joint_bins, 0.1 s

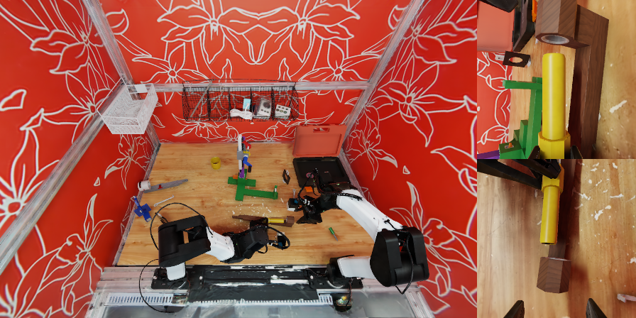R joints 9 77 50 -58 -30 -80, 213 -186 94, 1 52 -86, 100 -2 0, 48. L joints -73 101 33 38 -36 55, 204 -50 57, 76 -50 -42, -49 -1 -87, 24. Camera -138 59 881, 65 1 -76, 0 -100 -1

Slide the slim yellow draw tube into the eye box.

131 126 122 138 129 139 128 128 128 128 128 128 128 0
